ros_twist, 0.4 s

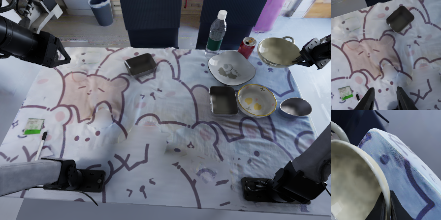R 494 -504 86, 43 17 -89, -60 -68 -42, 8. L 270 299 310, 46 -12 -88, -27 -96 -1, 34. Camera -32 5 617, 46 5 -89, 5 -100 -3

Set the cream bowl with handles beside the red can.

right_twist: {linear: {x: -0.003, y: 0.001, z: -0.016}, angular: {x: 0.00, y: 0.02, z: -0.01}}
right_gripper: {position: 0.000}
left_twist: {linear: {x: 0.000, y: 0.000, z: 0.000}, angular: {x: 0.00, y: 0.00, z: 0.00}}
left_gripper: {position: 0.034}
